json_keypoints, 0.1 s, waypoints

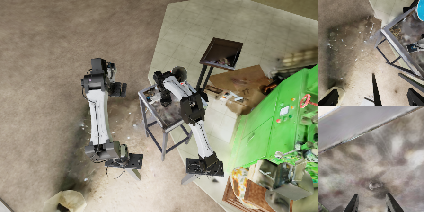R 371 20 43, -5 -4 -100, 97 25 -6, 37. L 268 271 302, 47 -1 -88, -1 -100 1, 95. Camera -191 20 988, 50 3 -87, 8 -100 1
{"right": {"points": [377.3, 24.6, 162.9, 343.5, 13.0, 44.8, 398.9, 27.3, 41.4]}, "left": {"points": [211.9, 273.2, 407.7, 267.3, 214.1, 302.2, 268.4, 328.7, 300.9]}}

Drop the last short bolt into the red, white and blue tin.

{"right": {"points": [377.8, 16.7, 172.9, 349.0, 9.1, 53.3, 403.4, 23.2, 52.5]}, "left": {"points": [211.8, 273.2, 407.9, 267.3, 214.0, 302.4, 268.4, 328.6, 301.1]}}
